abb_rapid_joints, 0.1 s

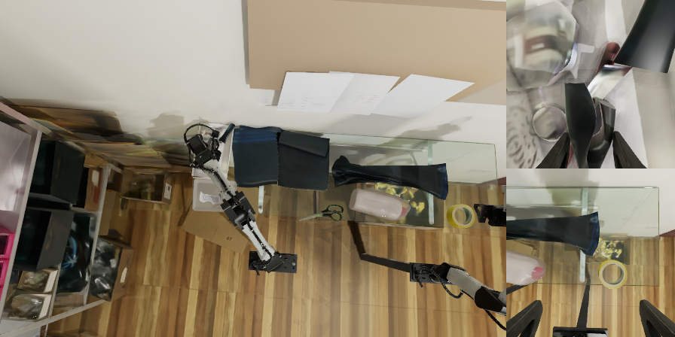R joints -13 76 98 -85 -7 -12, 268 -392 317, 47 2 -88, 2 -100 -1, 94. L joints 38 145 126 -55 12 51, 461 664 30, 34 2 -94, -24 -97 -10, 41. Camera 124 442 1499, 19 2 -98, 7 -100 0
T_ROB_R: MoveAbsJ [-13.2,76.1,97.7,-84.7,-7.1,-12.4], vmax, fine, tool0;
T_ROB_R: g_MoveTo 94.0;
T_ROB_L: MoveAbsJ [37.7,144.9,126.5,-54.8,11.6,50.9], vmax, fine, tool0;
T_ROB_L: g_MoveTo 40.8;

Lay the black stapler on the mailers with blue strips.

T_ROB_L: MoveAbsJ [37.8,144.6,126.2,-54.8,11.4,50.9], vmax, fine, tool0;
T_ROB_L: g_MoveTo 0.0;
